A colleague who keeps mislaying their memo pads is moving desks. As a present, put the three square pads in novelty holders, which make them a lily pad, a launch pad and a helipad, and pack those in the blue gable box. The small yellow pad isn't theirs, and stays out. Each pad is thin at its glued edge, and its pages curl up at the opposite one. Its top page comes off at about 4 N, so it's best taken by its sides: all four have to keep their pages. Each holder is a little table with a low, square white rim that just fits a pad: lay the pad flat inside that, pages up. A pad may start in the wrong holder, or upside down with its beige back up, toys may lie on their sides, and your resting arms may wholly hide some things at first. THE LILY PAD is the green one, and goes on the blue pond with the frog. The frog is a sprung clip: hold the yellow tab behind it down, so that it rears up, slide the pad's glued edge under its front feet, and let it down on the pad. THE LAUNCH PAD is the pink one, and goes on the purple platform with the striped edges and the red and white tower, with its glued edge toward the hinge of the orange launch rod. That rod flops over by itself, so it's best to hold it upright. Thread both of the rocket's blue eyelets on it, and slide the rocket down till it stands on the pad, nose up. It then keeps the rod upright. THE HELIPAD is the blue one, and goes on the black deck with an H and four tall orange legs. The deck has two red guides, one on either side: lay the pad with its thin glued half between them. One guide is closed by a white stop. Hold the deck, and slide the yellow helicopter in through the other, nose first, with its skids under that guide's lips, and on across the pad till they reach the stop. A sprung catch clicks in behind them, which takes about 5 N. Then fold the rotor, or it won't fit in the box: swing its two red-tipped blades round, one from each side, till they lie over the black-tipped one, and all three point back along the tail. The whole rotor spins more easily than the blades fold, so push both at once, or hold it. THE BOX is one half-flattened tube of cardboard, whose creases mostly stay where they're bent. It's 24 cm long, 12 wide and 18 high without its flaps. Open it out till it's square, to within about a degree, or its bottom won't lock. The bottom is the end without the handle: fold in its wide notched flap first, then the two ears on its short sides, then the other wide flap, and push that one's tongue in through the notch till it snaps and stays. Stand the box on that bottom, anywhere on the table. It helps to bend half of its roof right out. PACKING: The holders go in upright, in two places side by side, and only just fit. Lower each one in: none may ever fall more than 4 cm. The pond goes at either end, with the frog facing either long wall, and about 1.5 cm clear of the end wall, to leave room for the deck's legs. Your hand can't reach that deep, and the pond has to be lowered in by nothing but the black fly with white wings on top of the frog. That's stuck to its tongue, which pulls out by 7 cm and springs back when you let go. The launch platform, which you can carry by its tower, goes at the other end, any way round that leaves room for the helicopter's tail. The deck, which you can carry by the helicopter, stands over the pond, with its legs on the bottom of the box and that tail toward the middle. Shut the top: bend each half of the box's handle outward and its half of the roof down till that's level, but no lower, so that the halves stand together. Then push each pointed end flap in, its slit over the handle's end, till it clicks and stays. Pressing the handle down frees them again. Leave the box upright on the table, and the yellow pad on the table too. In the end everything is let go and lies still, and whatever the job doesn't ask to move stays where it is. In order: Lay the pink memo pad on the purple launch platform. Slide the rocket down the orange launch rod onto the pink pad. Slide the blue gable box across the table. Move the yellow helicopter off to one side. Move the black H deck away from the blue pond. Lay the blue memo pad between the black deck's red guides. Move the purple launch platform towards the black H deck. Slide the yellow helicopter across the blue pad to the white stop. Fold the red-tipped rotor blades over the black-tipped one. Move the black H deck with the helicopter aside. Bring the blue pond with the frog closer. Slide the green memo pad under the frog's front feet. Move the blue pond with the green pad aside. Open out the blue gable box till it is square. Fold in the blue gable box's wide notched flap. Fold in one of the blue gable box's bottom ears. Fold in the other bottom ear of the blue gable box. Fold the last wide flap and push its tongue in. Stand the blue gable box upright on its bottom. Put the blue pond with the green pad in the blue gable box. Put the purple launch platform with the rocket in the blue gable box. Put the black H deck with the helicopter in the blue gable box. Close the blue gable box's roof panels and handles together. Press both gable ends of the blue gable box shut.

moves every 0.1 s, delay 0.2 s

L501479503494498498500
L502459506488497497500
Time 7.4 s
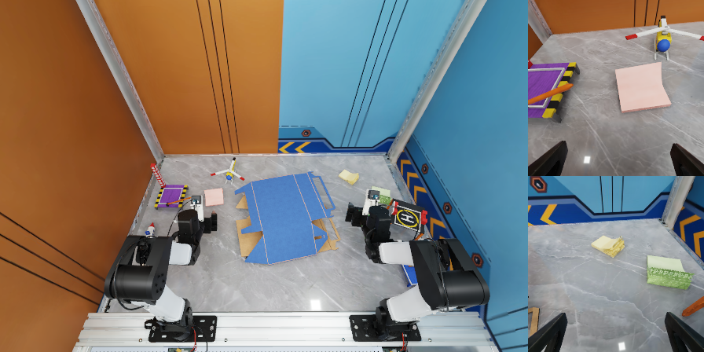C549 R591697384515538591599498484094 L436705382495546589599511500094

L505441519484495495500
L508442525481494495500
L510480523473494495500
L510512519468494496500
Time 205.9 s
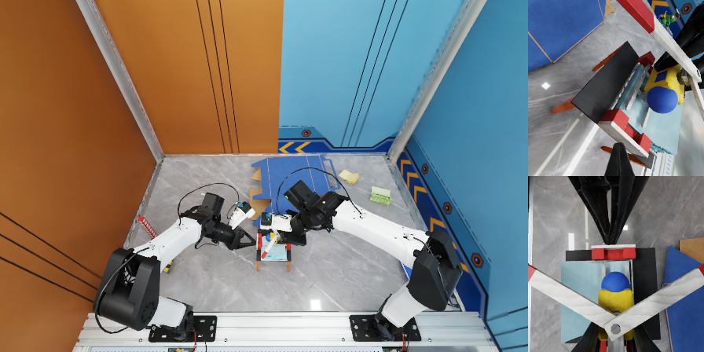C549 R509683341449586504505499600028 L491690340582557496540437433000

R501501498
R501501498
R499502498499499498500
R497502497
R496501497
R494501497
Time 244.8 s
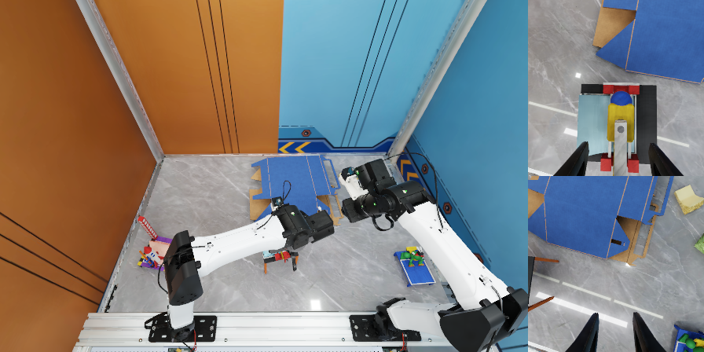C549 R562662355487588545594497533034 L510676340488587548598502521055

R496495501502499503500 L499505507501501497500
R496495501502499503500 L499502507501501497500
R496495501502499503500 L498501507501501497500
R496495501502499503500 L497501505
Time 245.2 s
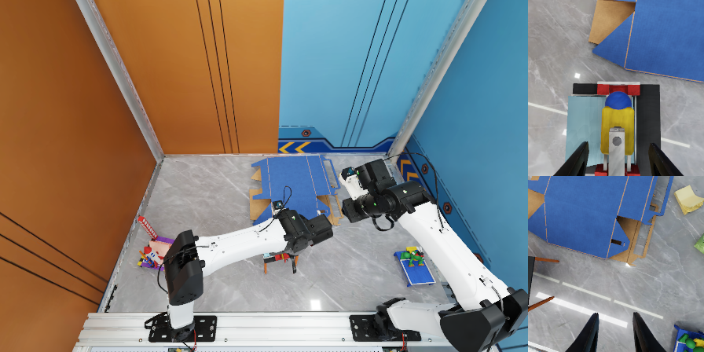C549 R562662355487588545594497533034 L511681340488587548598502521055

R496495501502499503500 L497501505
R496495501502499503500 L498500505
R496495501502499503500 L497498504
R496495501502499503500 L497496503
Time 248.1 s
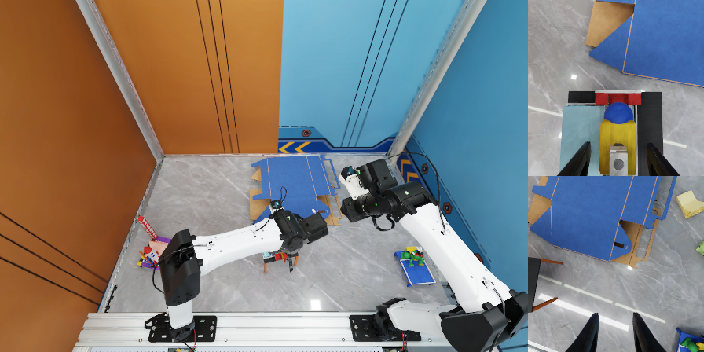C549 R561661355484587546594499534034 L510683342490587549598500520049

L501500500500500500490
L501500500500500500490
L501500500500500500490
L501500500500500500490
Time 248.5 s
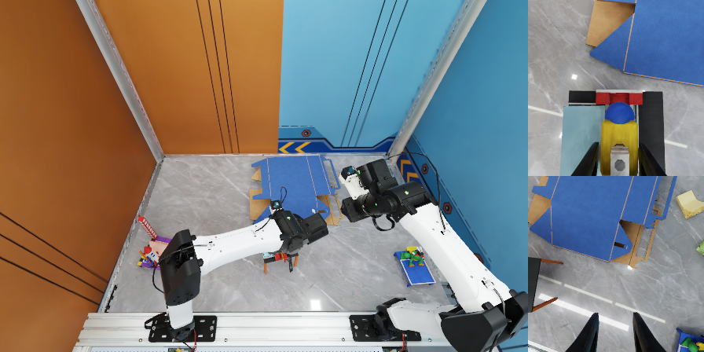C549 R561661355484587546594499534034 L510684342490587549598500520034

L501500500500500500490
L501500500500500500490
L501500500500500500495
L501500500500500500495
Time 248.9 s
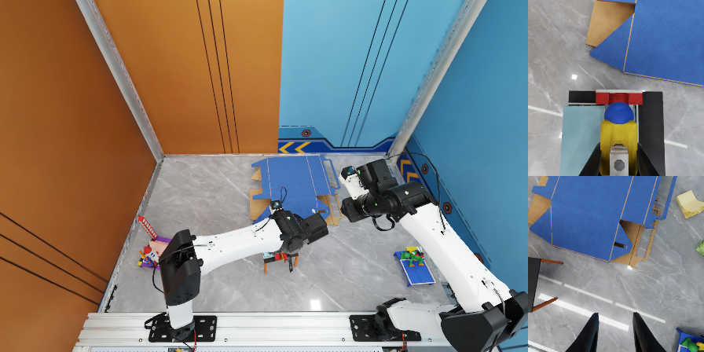C549 R561661355484587546594499534034 L510684342490587549598500520028

L501500500500500500495
L501500500500500499505
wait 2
R513497494499503500520 L500489500
R526494487498506500520 L499477500
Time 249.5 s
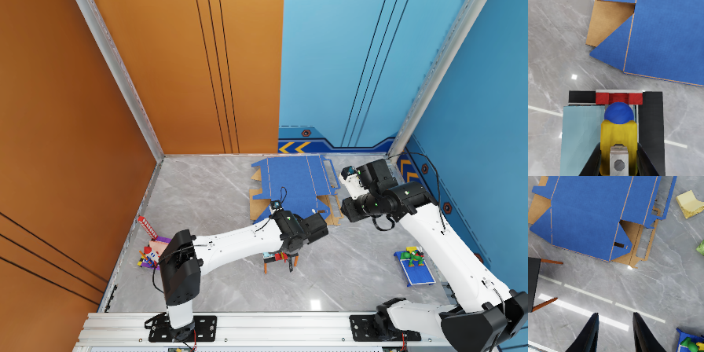C549 R561661355484587546594499534034 L510684342490587549598500520028

R530493484497506499510 L500473500499500500500
R531502479495504499511 L491468506497499500500
R531512477494502499511 L479470511495499502500
R533519476494501499506 L471471514493499503500
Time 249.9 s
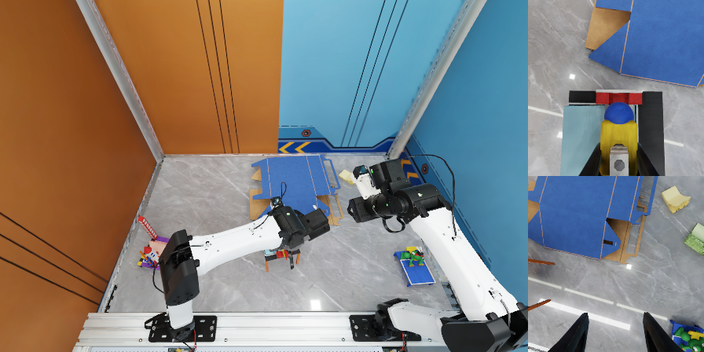C549 R569659354487587548596499527055 L511678343492587549598497520028

R532525475493500498509 L466476517494500503500
R530526476494499499509 L464479517495502502500
R529526478495498499505 L462482518495503501500
R517520484495497500500 L474485511497503500500
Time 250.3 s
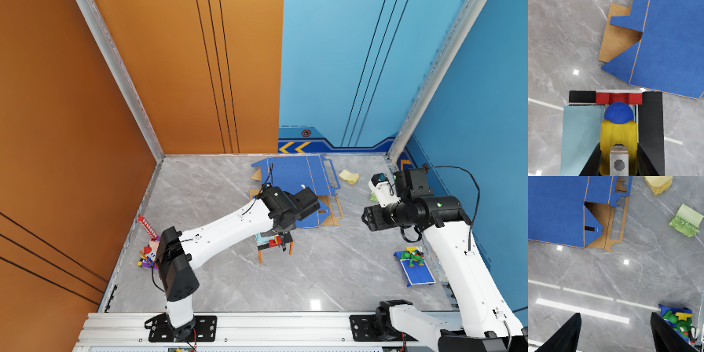C549 R581662348491588547598499521069 L503671349489589544597500524028

R516518485496496500509 L475487512498504499500
R519520485496496501509 L473490515498504499500
R527525481496498501505 L468491519498504499500
R517519486497497501500 L475493515
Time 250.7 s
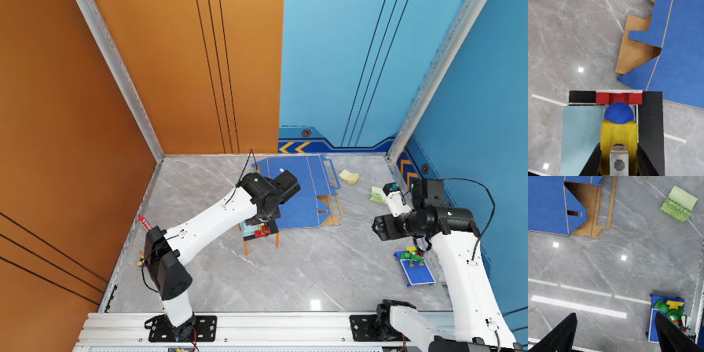C549 R590668343493589545598498519077 L493668355488591540597502524028

R514518487498495501508 L477494516500504499500
R516520487498495501508 L477495518501505498500
R525524483497498501505 L472495522501504497500
R515518488498497501500 L477494518502503498500
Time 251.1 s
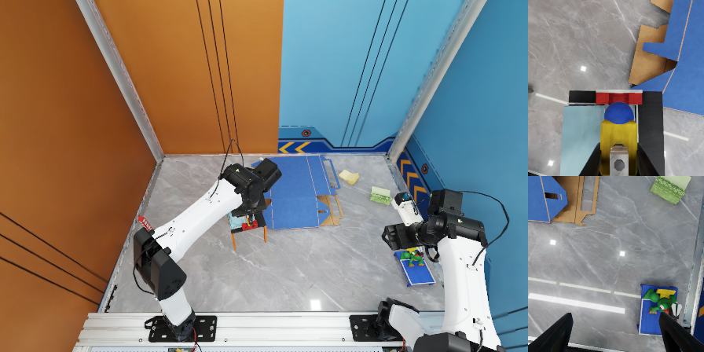C549 R599673338494590543599498516085 L483666360488592538597503524028

R514518489498495501506 L480493519502504498500
R516521489498496502506 L479494520502505497500
R524527485497498502500 L473495525502504497500
R515522489497497503500 L478494520503503498500
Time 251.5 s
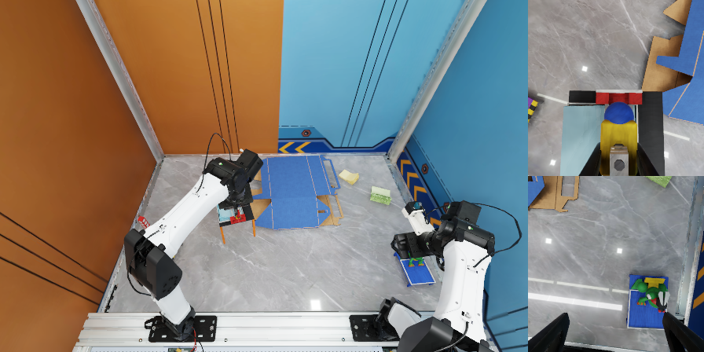C549 R608678334497591542599497514091 L473666366489592537597503524028

R514522491498496503500 L481495520503504498500
R516523490499496502500 L480495522503505497500
R522529487498498503500 L474495527503505497500
R514523490498498503500 L479495523504503498500
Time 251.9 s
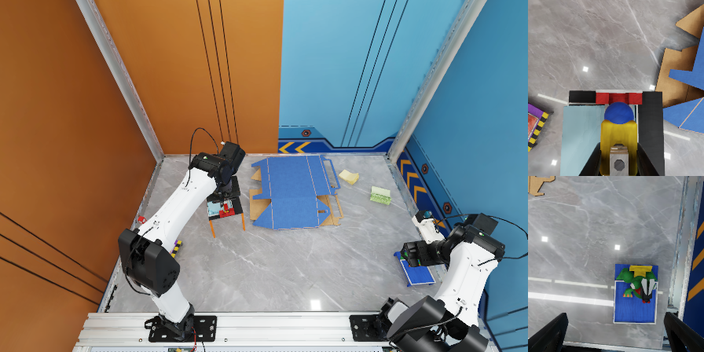C549 R616684330498591540599497512092 L464666372489593536597502523028

R509521494499497503500 L482496525504504498500
R506522495499498503500 L482497529504505498500
R507527493498500504500 L476497534504505497500
R504522495498500504500 L481497530504504498500
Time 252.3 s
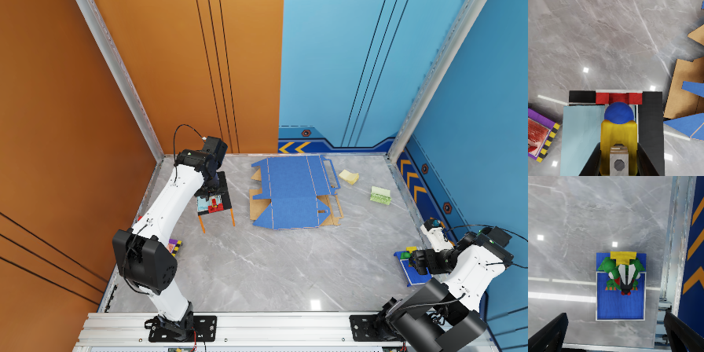C549 R624691326500592539599496510092 L454666377490593536597501523028

R501517497498500503500 L482496530505504498500
R500513498499500503500 L480496531505505498500
R500515496498501504500 L475496536506505498500
R497514495497500505500 L480497531506503499500
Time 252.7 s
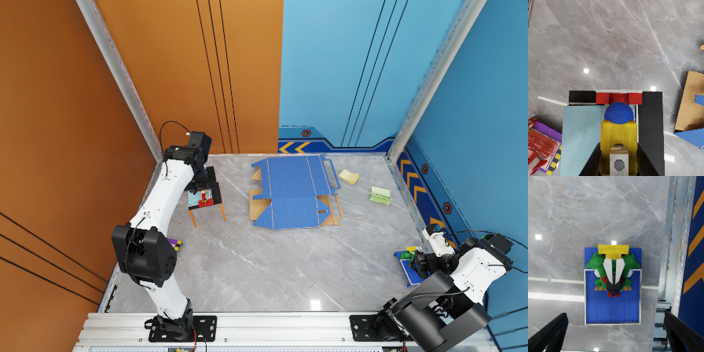C549 R627696325501592539600496509092 L445667383491593536597500522028

R495511496498500505500 L480498531506504499500
R493509496498499505500 L479497532506504499500
R492508496498500505500 L473497538507505499500
R491508497498499505500 L478497531506503499500
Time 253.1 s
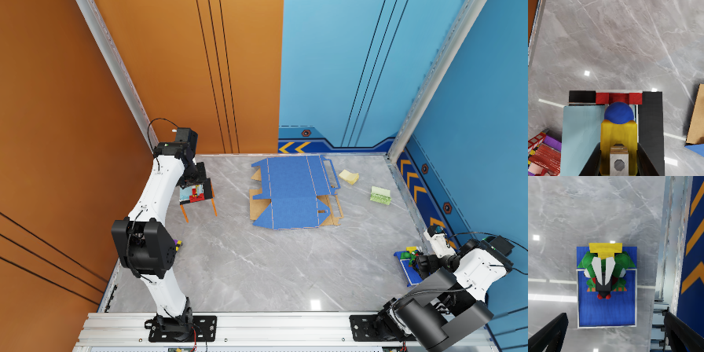C549 R629697325502592539600495508092 L436668389492593536598500522028

R490508497498499506500 L478499531506504499500
R490508497497499506500 L478499532507504499500
R490508497497500506500 L473500537508505500500
R490508497498500506500 L479500531507504500500
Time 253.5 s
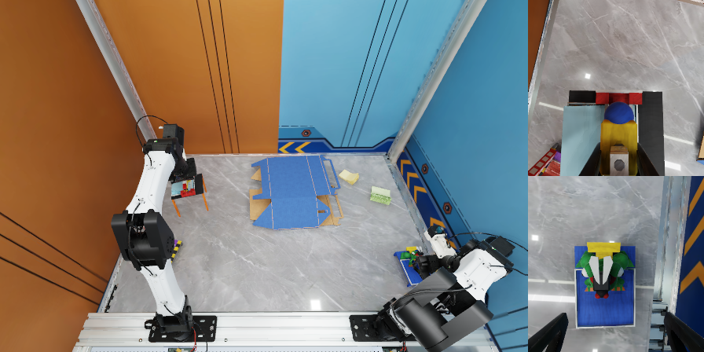C549 R629697325502592539600495508092 L427669396492592538598499521028

R490508496498500506500 L478504531508504501500
R490508496498500506500 L479506532509504502500
R490508497497500506500 L477507535511504502500
R490507497498500506500 L480507533510504501500
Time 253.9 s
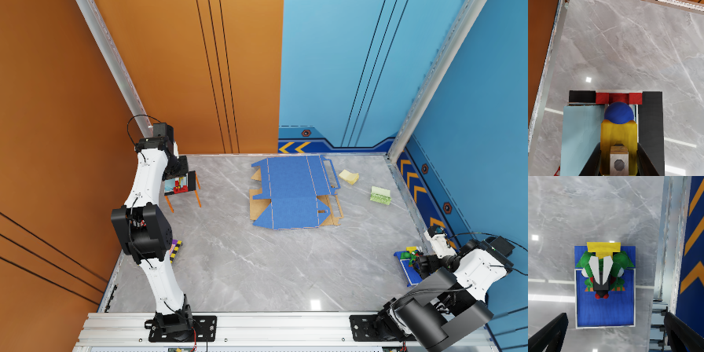C549 R629697325502592539600495508093 L418671401492591540598500520028

R490507497498500506500 L486512526509503501500
R490507496498500506500 L495515521508504501500
R490507497498500506500 L500517517507504501500
R490507497498500506500 L501510516507503501500
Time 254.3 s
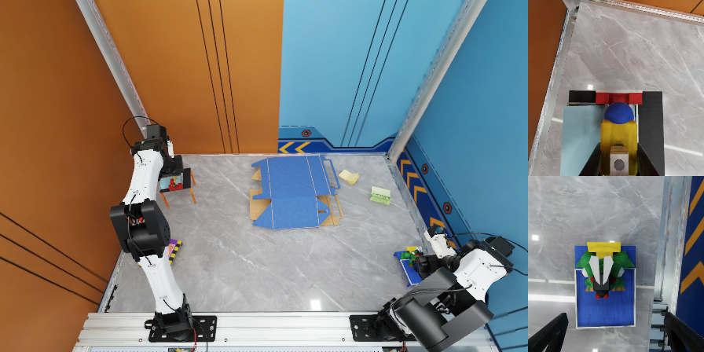C549 R629698325502592539600495508093 L412675406491589544598501518028

R490507497498500506500 L501502517509502501500
R490507497498500506500 L501498517509502500500
R490507497498500506500 L501499514508502500500
R491507497498500505500 L501497512507502500500
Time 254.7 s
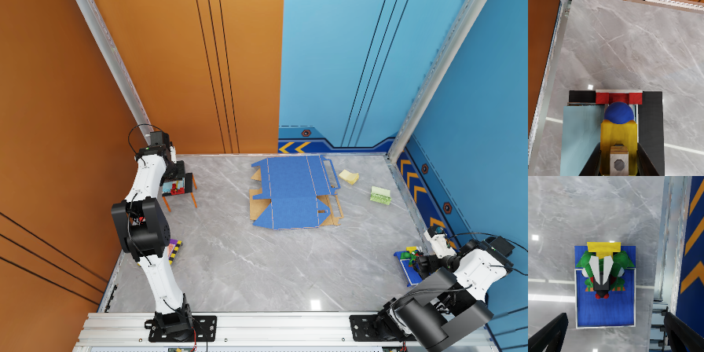C549 R629698325502592539600495508093 L412682407491589544599501517028

R492505497498500505500 L502499510506502500500
R494503499499499503500 L502502508505501499500
R496501499 L503502506504501499500
R496500500 L503501505503501499500
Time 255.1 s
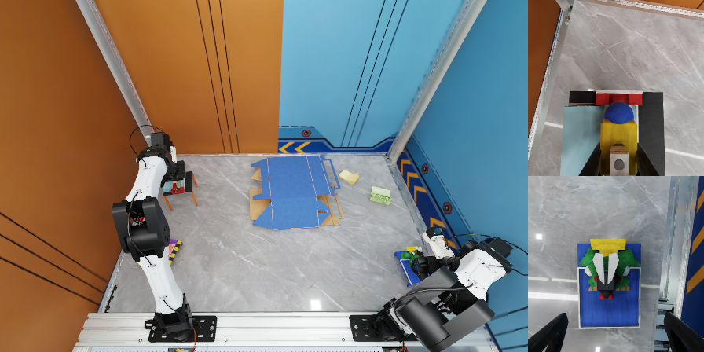C549 R628699324500593537600497508093 L411683409491588547599502517028

R497500500 L503501505
R497500500 L503501505
R497500500 L503501505
R497500500 L503501505
R497500500 L503501504
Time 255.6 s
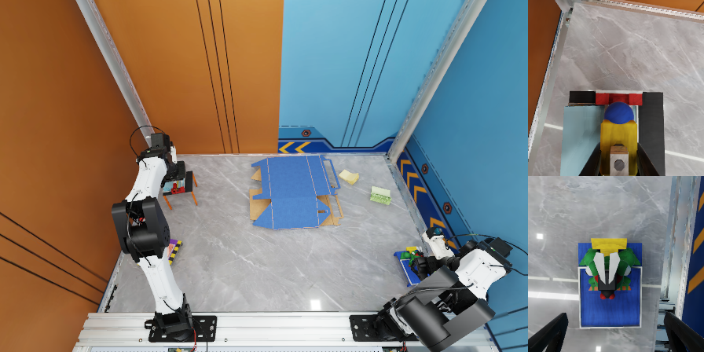C549 R628699324499593537600498508093 L411683410490587548599502517028

R497500500 L502501503
R497500500 L502501501
R497500500 L502501501
R498500501 L503501502
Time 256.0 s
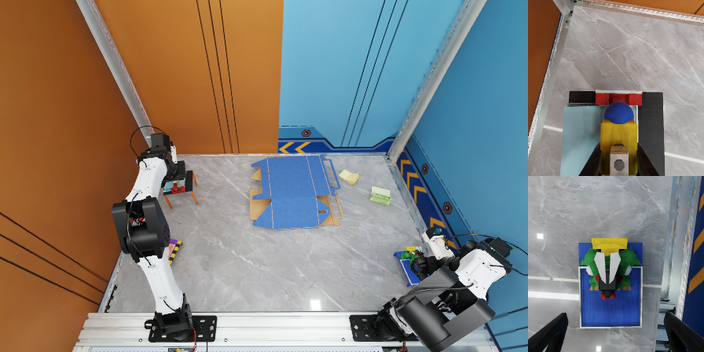C549 R628699324499593537600498508093 L411683410490587549599501516028

L502501502
L502501502
L502501502
L503501502
L502501502
L502501501
L502501501
R499510502 L502501501500501499528
R497520503 L503501501500501499528
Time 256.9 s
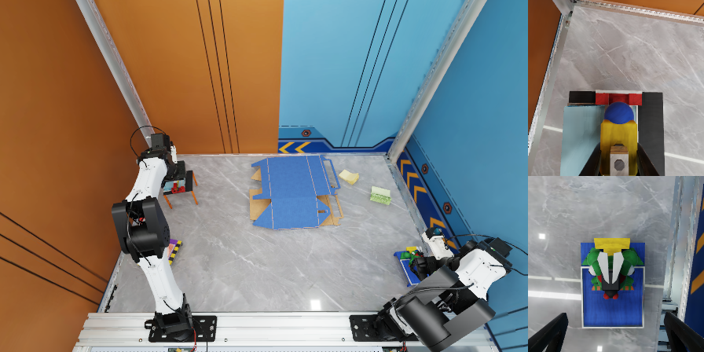C549 R627699324498593537600499508093 L411683410491587549599501516028

R496527504 L502500501500501499518
R499526506
R505521508501502498500
R507519508502502497500
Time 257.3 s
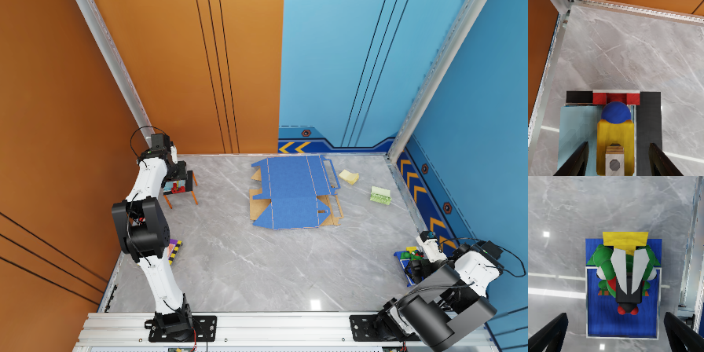C549 R624706324495593535600502509093 L412683410492587549599500516055

R507515507502502497500 L500492499
R505514506501502497500 L500485497
R501513503 L501476495
R497511500 L501470495
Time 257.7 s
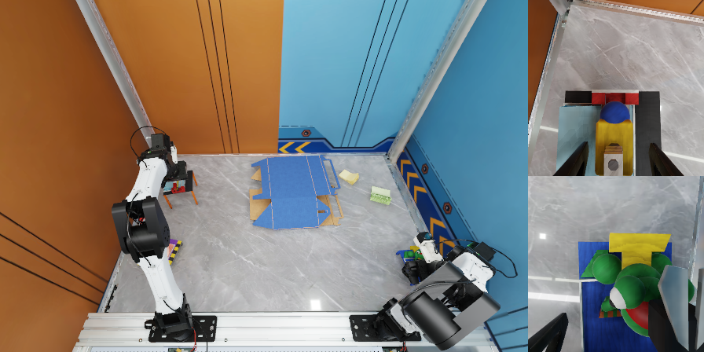C549 R626710326498593538600499508093 L412683410492587549599500516055

R493510496497501503500 L501469494
R492509495497501504500 L501476494
R491509495497500504500 L501478493
R491509495497500504500 L501477494
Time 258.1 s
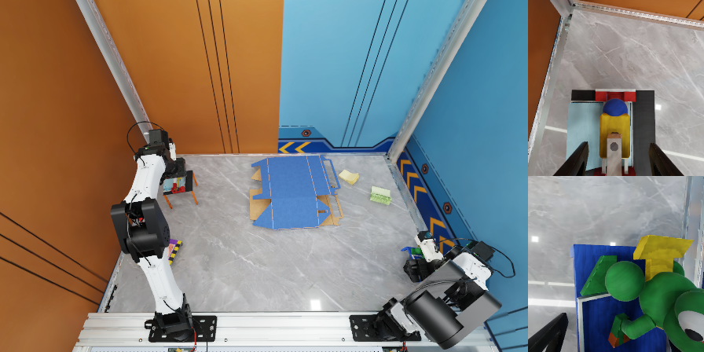C549 R628711328501592540600495508093 L412679410492587549599500516055

R491509494497500504500 L501475495
R490509494497500504500 L501474496
R490509494497500504500 L501476495
R490508494496501504500 L501477495
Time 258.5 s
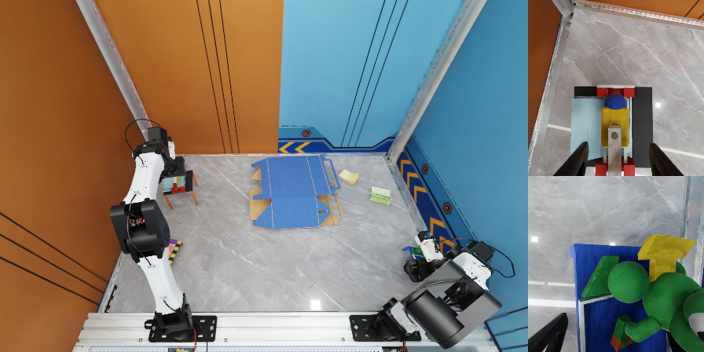C549 R628711328501592540600495508093 L412676408493588548599500516055

R490508494496501504500 L501476495
R490508494496500504500 L500477496503500501500
R490508494496500504500 L500479497503500501500
R490508493496501504500 L500482497
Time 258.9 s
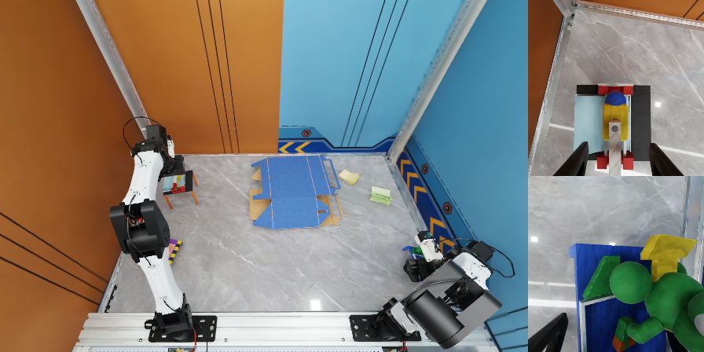C549 R628711328501592540600495508093 L413674408493588547599500516055

R490508493496501504500 L500483497
R490508493496501504500 L500482498503500501500
R490508493496501504500 L500482498503500501500
R490508493496501504500 L500482498503500501500
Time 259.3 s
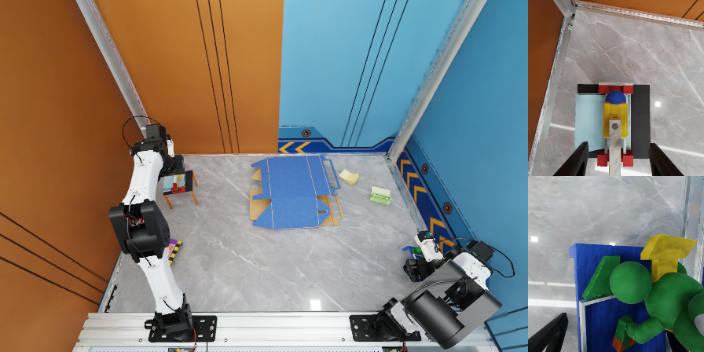C549 R628711328501592540600495508093 L413673407493588547599500516055

R490508493496500504500 L500482498503500501500
R490507493497500505500 L500482499504500501500
R490507493497500505500 L500482499504500501500
R489507493497500505500 L499482499504500501500
R489507493497500505500 L499482499504500501500
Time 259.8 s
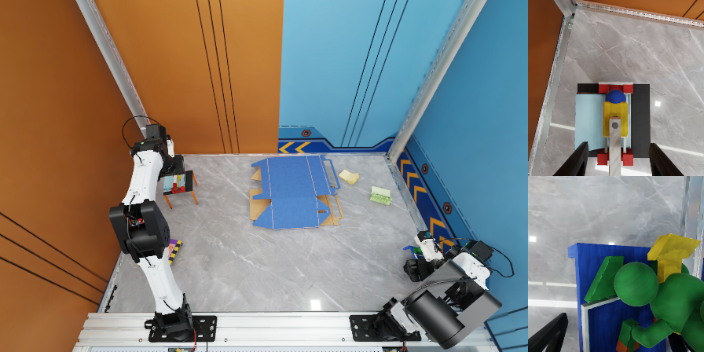C549 R629711328502592540600494508093 L413673407493588547599500516055

R489507493497500505500 L500483499504500501500
R489506493497500505500 L500482499504500501500
R489506493497500505500 L500482499504500501500
R489506493496500506500 L500482499504500501500
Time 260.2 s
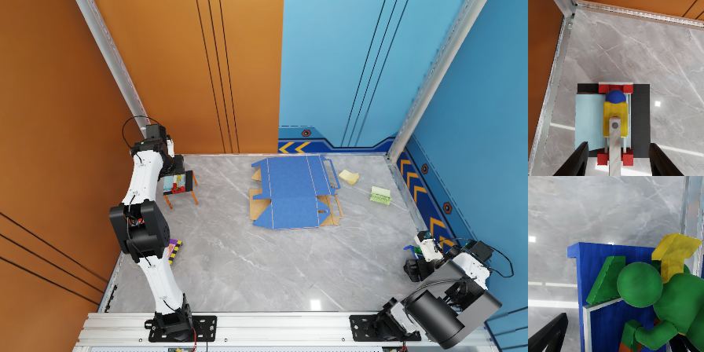C549 R629711328503592540600494508093 L413673407493588547599500516055

R489506493497500506500 L500483499504500501500
R489506493497500505500 L500483499504500501500
R489506493497500505500 L500484499503500501500
R489506493497500506500 L500487499
R489506493496500506500 L499489500
